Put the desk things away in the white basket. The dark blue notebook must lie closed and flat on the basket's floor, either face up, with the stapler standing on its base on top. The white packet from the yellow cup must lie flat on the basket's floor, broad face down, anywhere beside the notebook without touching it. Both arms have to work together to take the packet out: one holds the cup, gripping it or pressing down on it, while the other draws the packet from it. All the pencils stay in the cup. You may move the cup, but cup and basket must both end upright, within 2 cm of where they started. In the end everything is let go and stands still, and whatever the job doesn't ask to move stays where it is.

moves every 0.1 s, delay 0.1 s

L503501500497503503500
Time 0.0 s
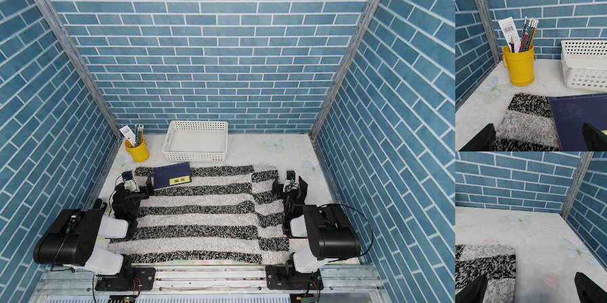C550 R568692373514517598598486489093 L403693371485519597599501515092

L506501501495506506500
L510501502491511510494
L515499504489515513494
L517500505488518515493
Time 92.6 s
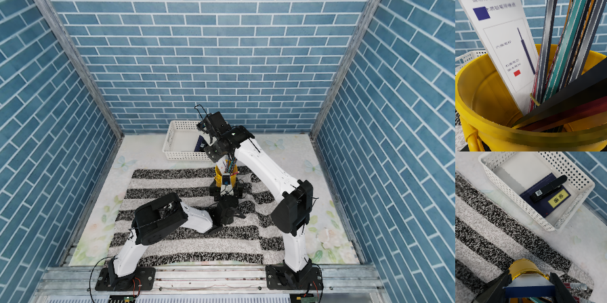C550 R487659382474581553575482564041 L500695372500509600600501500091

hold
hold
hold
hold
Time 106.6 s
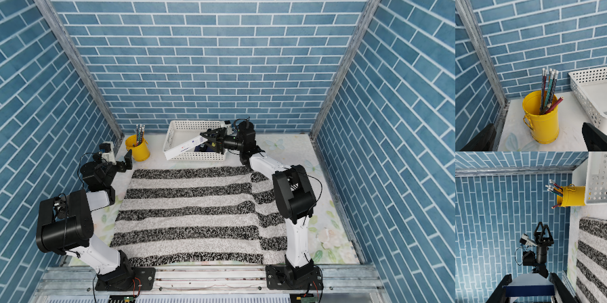C550 R474653396403501524501600498041 L384667391501502600598520499092

L527512475493503517494
L530513475493502519494
L525512478494501516500
L526506478496501518500
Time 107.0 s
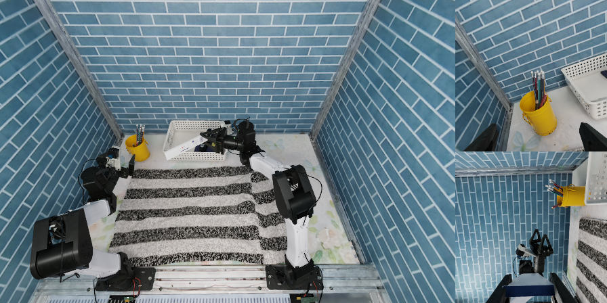C550 R474653396403501524501600498041 L394666383505503600592538494086

L527507477496500520500
L522513480495499516500
L524512479496499517495
L525513478496498519495
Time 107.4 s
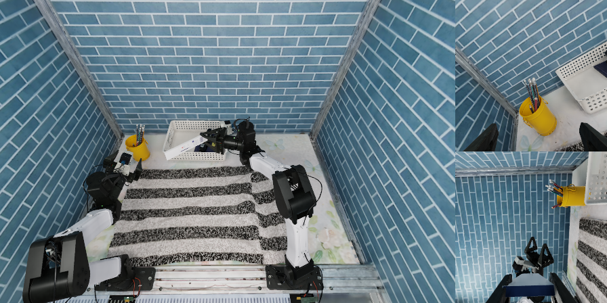C550 R474653396403501524501600498041 L402662378506501600584554494084

L521515481495498516500
L524511480496498518500
L524512480496497520500
L519517482494497516500
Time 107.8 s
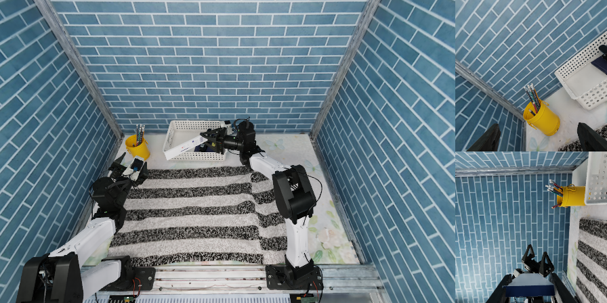C550 R474653396403501524501600498041 L412661372507500600573569495082

L521516481495497518500
L521516481495496521500
L519518484494497518500
L521515483495496519493
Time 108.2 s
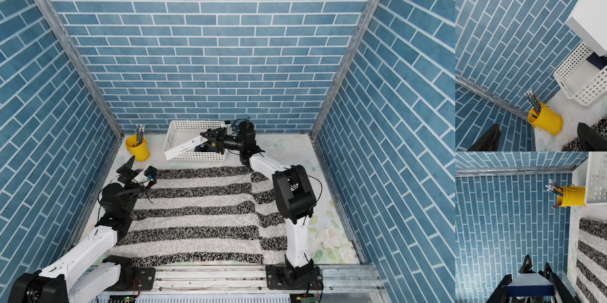C550 R474653396403501524501600498041 L424659366511499599559580495082

L521514483496495521493
L519515485495496519500
L519513486496495520500
L520511488497493522500
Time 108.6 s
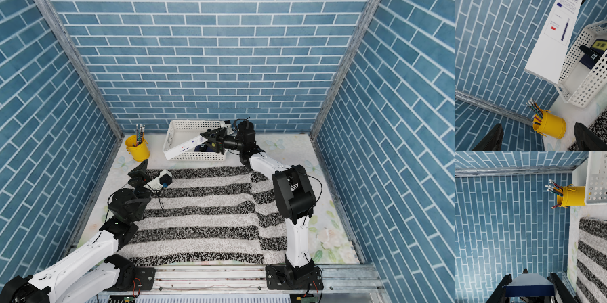C550 R474653396403501524501600498041 L433659361510499600543590496076

L520509490497495520500
L522504493498495520495
L523495497501494521495
L524492498501495518500
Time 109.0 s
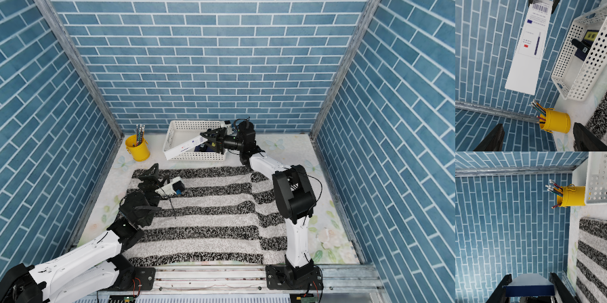C550 R474653396403501524501600498041 L442660358510502600526597495071

L525489505502496516500
L520486510503495513500
L520485513503496511500
L519487510502497509500
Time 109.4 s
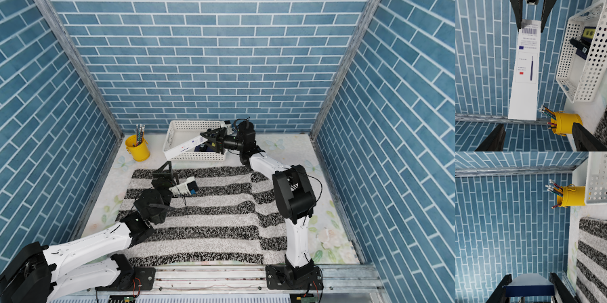C550 R474653396403501524501600498041 L451658361508503600510599496071

L514489507502498506500
L511491506501499505500
L510494506501499504500
L510495505500499504500
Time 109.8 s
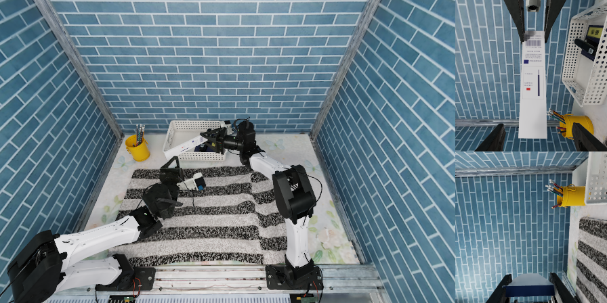C550 R474653396403501524501600498041 L456654364507501600503600498071

L510497505500500503500
L509497504500500503500
L509497504
L509497504500500502500
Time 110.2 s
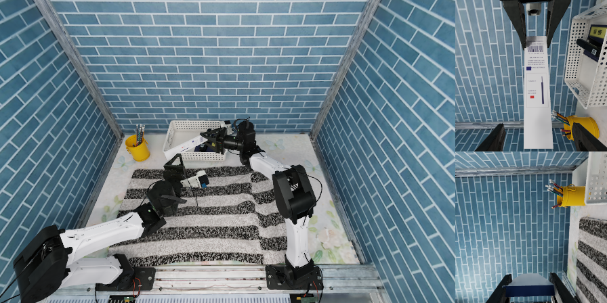C550 R474653396403501524501600498041 L458653365506501600500600499071

L507498502
L505499501
L503500500
L503500500
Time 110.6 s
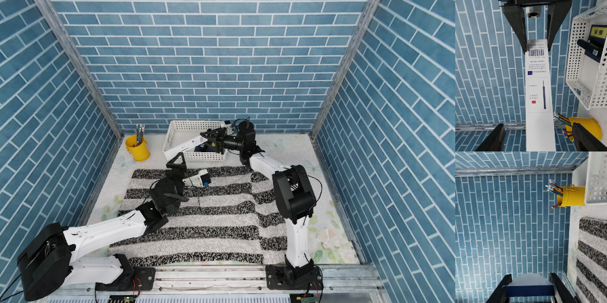C550 R474653396403501524501600498041 L459653366506501600499600499071

L503500500
L503500500
L503500499
L501500499
hold
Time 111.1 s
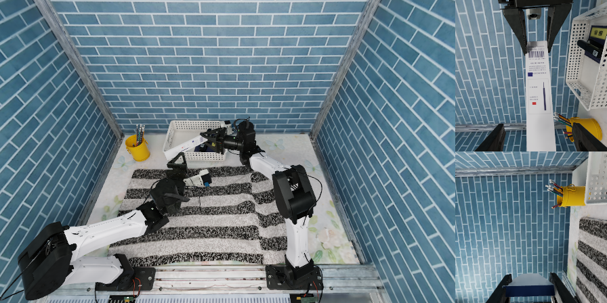C550 R474653396403501524501600498041 L460653366507501600499600499071

hold
hold
L499502512
L498503523
L498504531
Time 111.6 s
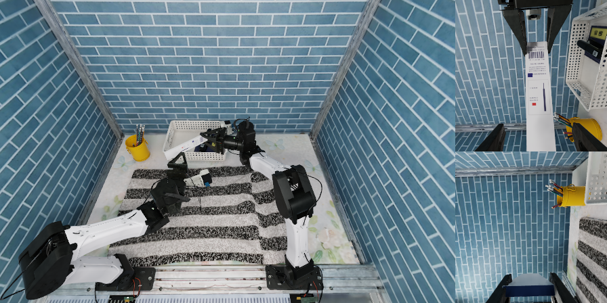C550 R474653396403501524501600498041 L460653368505502600498600498071

L499503531
L502500521502503498500
L505498517502504498500
L505497515502504498500
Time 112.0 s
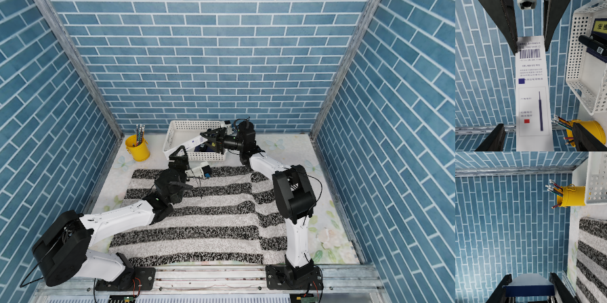C550 R474653396403501524501600498041 L459655377504502600498600498071

L504496516502503498500
L503497511501503499500
L503498509
L503499508
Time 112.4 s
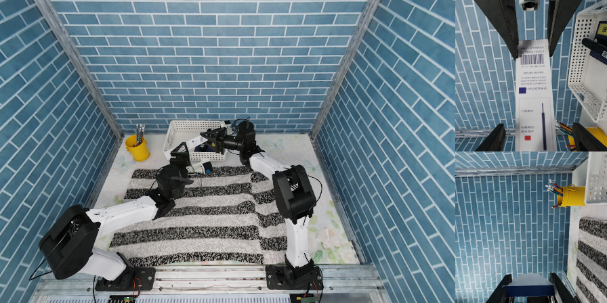C550 R474653396403501524501600498041 L459654380505501600499600499071

L503500510
L503502510
L503501510
L503501508
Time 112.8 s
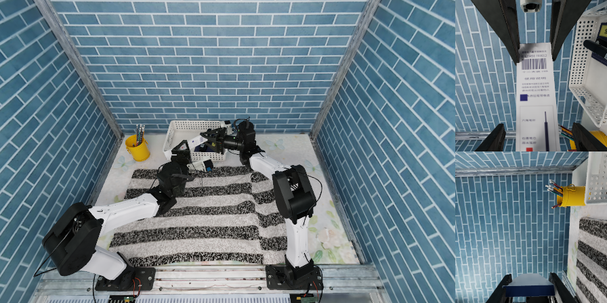C550 R474653396403501524501600498041 L460654383506501600499600499071

L502500505
L501501503
L500501502
L500501502
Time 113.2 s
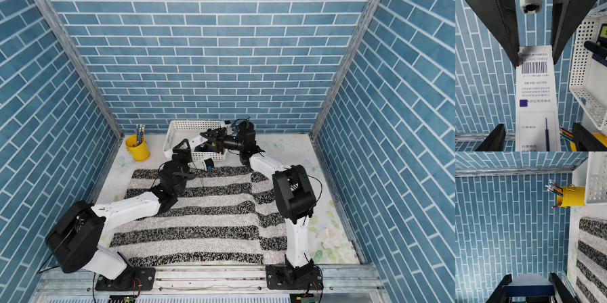C550 R474653396403501524501600498041 L461654384506501600499600499071

L500501502
hold
hold
hold
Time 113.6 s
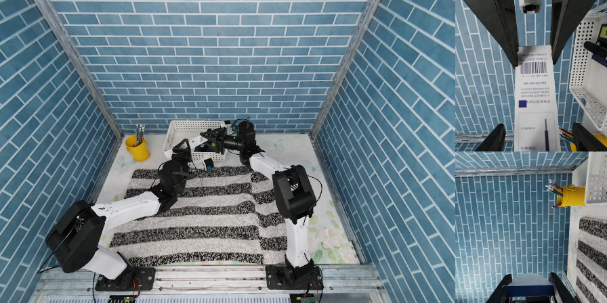C550 R474653396403501524501600498041 L461655384507501600499600499071

hold
hold
hold
L499500500500499500460
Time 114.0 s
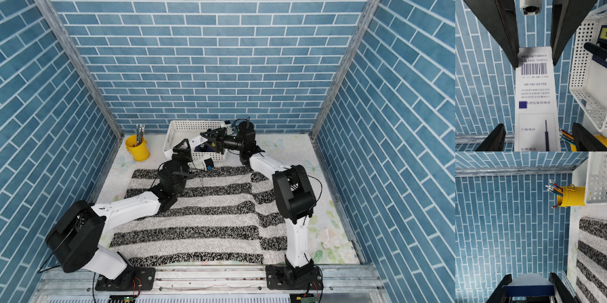C550 R474653396403501524501600498041 L461654384507501600499600499071

L499500500500499500460
L500500500500499500481
L500501500500499500490
L499501500500500500490
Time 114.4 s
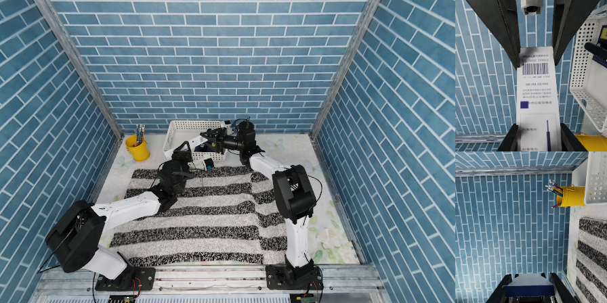C550 R474653396403501524501600498041 L461654385507501600499600499042

L500501500500500500490
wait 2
R500500499500500501520
R500500499500500501520
R501500500500500500514
hold
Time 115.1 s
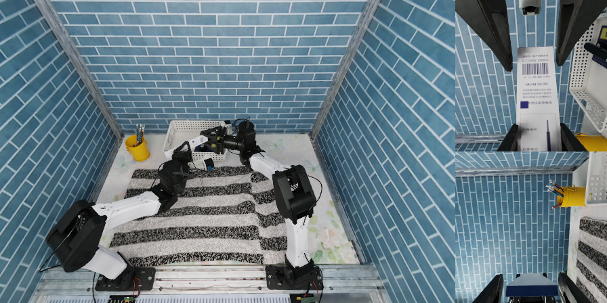C550 R474653396403501524500600499060 L461655385507501600499600499042

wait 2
R512501504
R524501509
R538501511501502499500
R545501509502505499500
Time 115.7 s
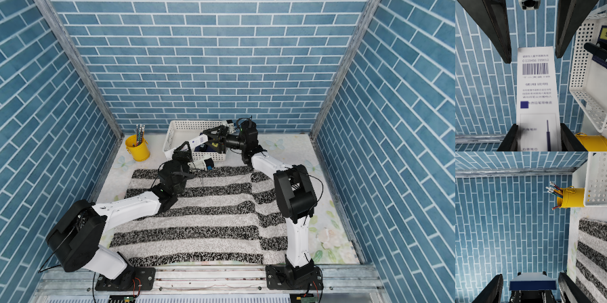C550 R480653399403501525500600499060 L461655385507501600499600499042

R531501502502503499500
R526496488507507497500
R527484478513512495500
R531480472516517492500 L498500503498500497490
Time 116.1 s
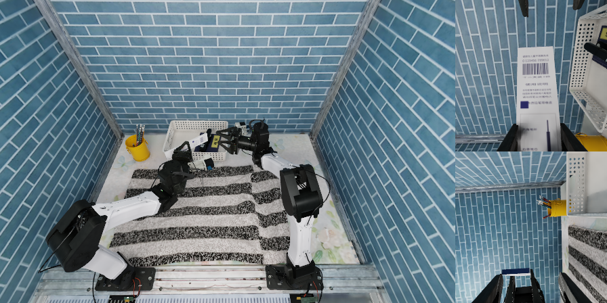C550 R491660398405505532504600495060 L461655385507501600499600499042

R536475476519520491500 L497501507496500494490
R538480482519522489500 L494503515493500488490
R540492485516524487500 L494504522490500483490
R539499486513524485500 L495508525487501479490
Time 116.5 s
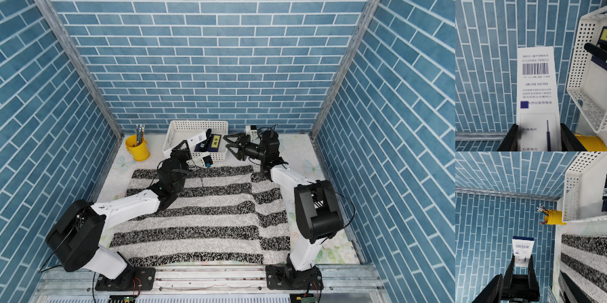C550 R501654390414506550513599511060 L458653388506503600510599497042

R539501485512523484500 L497514526484501478490
R539500485511523483500 L498519524482501478490
R540501485510523482500 L498520524482500478490
R540503484509522481500 L497521522481499477490
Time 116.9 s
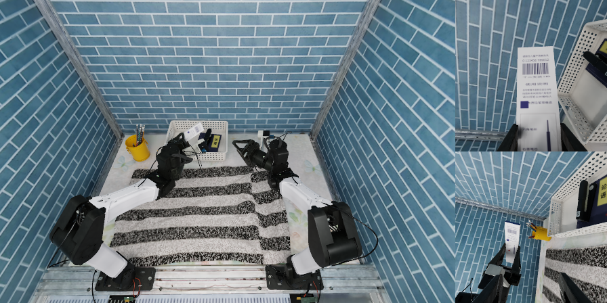C550 R511653384427512568530594517060 L456653397506513599533594486042

R541505484508522480500 L497521522481498477490
R542508483506522479500 L496521521481498477490
R543509482505522478500 L496521521481497477490
R544511481504521478500 L496523520481496477490
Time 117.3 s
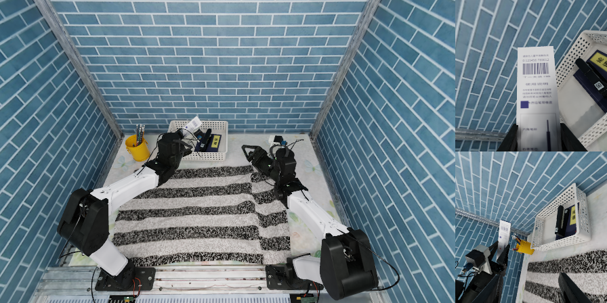C550 R522653378445516582550585516060 L454655405506524597554580476042

R545513479502520477500 L496524520481495477490
R546516478501520477500 L496526520481494478490
R547518477500519476500 L495526521481493478490
R536517483499514482500 L496523513485495484490
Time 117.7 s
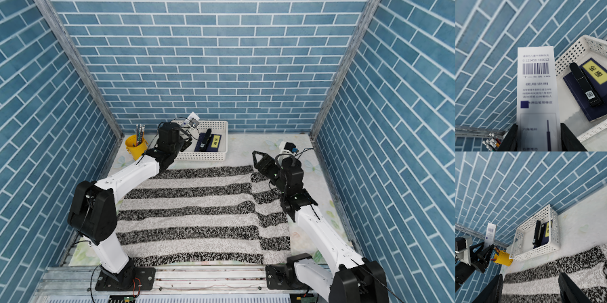C550 R534655372464521591568573510060 L452659413506536593573562471042

R529516487498511485500 L496524513485495484490
R524514489497509488500 L495525515485494483490
R518512491497507491500 L493526524484492481490
R513508493499505494500 L490531526483490480490
